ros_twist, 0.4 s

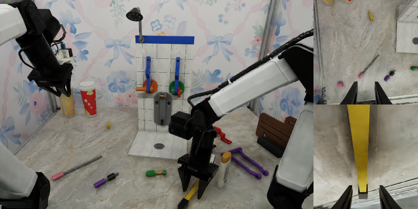R 101 -99 30, -24 16 -96, -60 -80 2, 41. L 253 289 278, 46 -5 -89, -12 -99 0, 25. Camera -317 18 484, 92 -2 -40, -2 -100 1

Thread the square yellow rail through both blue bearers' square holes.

right_twist: {linear: {x: -0.005, y: 0.003, z: -0.022}, angular: {x: 0.00, y: 0.00, z: 0.01}}
right_gripper: {position: 0.042}
left_twist: {linear: {x: 0.000, y: 0.000, z: 0.000}, angular: {x: 0.00, y: 0.00, z: 0.00}}
left_gripper: {position: 0.025}
